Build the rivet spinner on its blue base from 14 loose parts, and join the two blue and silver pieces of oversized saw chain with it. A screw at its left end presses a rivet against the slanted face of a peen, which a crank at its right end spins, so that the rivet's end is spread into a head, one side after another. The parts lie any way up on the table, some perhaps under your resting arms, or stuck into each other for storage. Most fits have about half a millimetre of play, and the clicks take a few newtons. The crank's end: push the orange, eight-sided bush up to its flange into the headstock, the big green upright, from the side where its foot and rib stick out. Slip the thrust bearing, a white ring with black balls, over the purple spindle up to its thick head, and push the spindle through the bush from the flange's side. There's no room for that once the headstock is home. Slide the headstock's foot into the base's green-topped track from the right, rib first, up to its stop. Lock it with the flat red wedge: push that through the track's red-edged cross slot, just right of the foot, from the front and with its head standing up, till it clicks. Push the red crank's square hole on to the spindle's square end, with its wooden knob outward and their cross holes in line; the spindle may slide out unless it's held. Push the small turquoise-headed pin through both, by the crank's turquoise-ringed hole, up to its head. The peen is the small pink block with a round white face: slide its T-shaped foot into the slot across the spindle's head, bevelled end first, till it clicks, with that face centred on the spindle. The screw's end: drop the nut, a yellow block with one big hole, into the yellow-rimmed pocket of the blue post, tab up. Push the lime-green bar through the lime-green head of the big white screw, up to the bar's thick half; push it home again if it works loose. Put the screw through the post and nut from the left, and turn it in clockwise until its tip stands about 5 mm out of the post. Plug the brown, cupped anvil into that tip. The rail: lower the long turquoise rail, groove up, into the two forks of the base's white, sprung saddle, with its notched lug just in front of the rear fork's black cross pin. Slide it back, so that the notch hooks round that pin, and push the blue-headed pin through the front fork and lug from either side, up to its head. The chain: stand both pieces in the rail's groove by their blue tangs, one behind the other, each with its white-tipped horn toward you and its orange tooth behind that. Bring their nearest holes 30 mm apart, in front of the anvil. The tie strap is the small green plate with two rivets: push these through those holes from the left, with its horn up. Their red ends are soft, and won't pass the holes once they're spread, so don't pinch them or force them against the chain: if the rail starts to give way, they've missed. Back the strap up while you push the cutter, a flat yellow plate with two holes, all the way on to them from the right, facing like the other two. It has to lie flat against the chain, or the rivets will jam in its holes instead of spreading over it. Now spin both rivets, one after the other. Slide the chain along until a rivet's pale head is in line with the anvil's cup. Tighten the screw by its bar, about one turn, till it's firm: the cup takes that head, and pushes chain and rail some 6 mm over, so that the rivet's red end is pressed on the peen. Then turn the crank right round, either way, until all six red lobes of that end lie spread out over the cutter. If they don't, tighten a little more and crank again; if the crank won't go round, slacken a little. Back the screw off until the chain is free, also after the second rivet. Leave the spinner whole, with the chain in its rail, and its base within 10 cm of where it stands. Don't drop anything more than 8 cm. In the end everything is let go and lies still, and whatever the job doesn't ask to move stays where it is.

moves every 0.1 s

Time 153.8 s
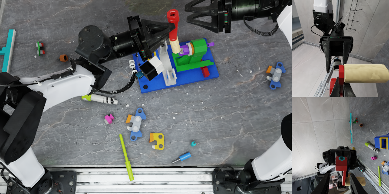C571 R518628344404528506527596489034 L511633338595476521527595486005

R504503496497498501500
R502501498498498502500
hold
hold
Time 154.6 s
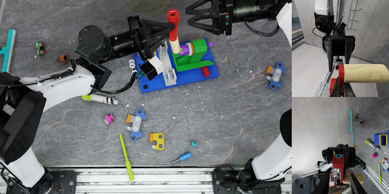C571 R518629343404527503526596487034 L511633338595476521527595486006

L500504501483498500496
L499505502476497501496
L499503501473497501496
L499499500472496500496
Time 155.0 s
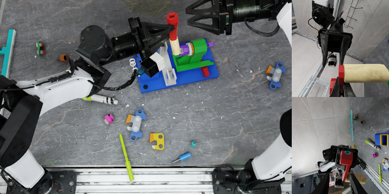C571 R518629343404527503526596488034 L511635338595482527526591468006

L499500501471496500496
L499504501470496500496
L498506502469496501496
L498506502469496501496
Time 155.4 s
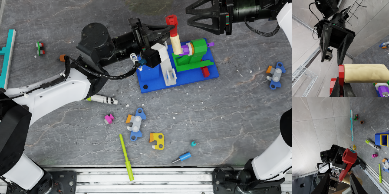C571 R518629343404527503526596488034 L511636339594491534528579445006

L498504501470496501496
L499502500471496501496
L500498500472496500496
L500495500472496499496
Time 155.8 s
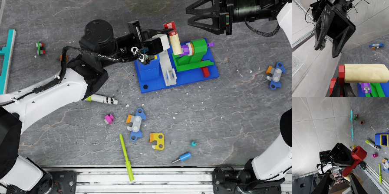C571 R518629343404527503526596487034 L511640340592504539529560425006

L500494500472496499496
L499494499472497499496
L499494498473497499496
L499494497473497499496
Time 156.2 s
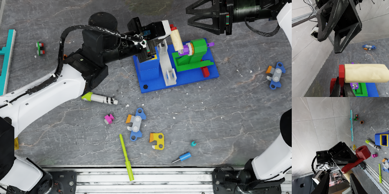C571 R518629343404527503526596488034 L511642341590516540532536413006

L499494497473497500496
L498492497473497499496
L498492496473497499496
L497495496472497499496
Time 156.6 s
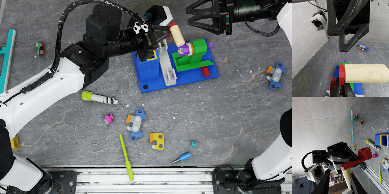C571 R518629343404526503526596488034 L511642342589527538536512407006

L498496495472497500496
L498497495472498500496
L499500495471499500496
L498504495470499500496
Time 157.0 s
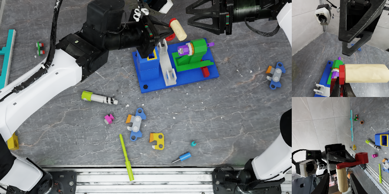C571 R518629343404526503526596488034 L511640341587535533539488409006

L498509496469499501496
L498510496477500501496
L499507495485501500496
L499504495492501500496
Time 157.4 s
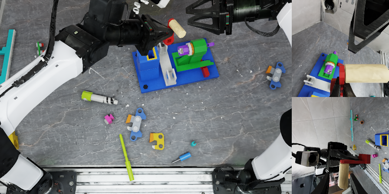C571 R518629343404526503526596488034 L510642341586543527542470415006

L500500497496502499496
L501498498
L501497499
L501497500
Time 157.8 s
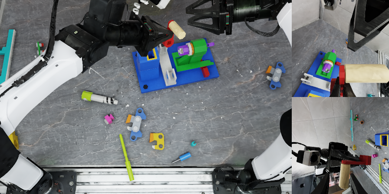C571 R518629343404526503526596488034 L510643340587543525541467415006

L501497501
L500498501
hold
hold
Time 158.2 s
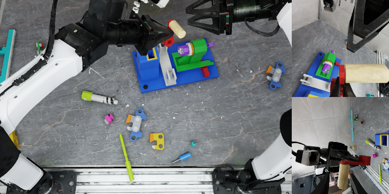C571 R518629343404526503526596488034 L510642340587543524540466415006

hold
L499503500493498501496
L497505500485497501496
L490513497479493501496
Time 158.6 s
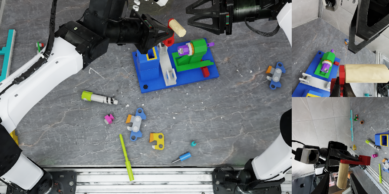C571 R518629343404526503526596488034 L510642341587544523542461418006

L482520494475490502496
L476527489473489503496
L473529484472488503496
L471526481472488503496
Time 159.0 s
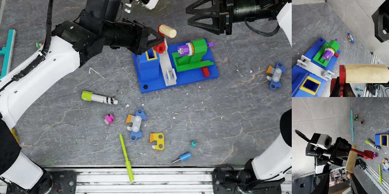C571 R518629343404526503526596488034 L504651340582553520552444435006

L471519480474487502496
L471514480475487501496
L471515480475487501496
L471517479474487502496
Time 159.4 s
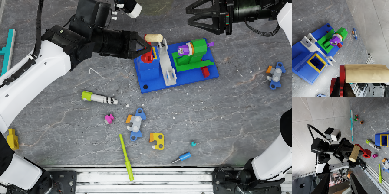C571 R518629343404526503526596488034 L495657337579559517560432458006

L471520479474488502496
L471520478474488502496
L471521477474488502496
L472520477473488502496
